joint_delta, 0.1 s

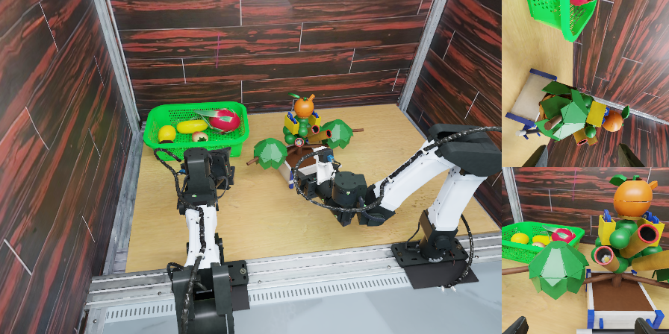R joints 81 92 32 57 65 4, 204 14 188, 96 28 -3, 28 -96 0, 80. L joints 1 29 16 -3 30 -96, 255 228 196, 84 -49 -22, 31 10 95, 59. Camera -462 256 835, 72 -9 -68, -12 -99 0

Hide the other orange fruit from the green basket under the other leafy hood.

R501503501501497498499 L501505506503502503501
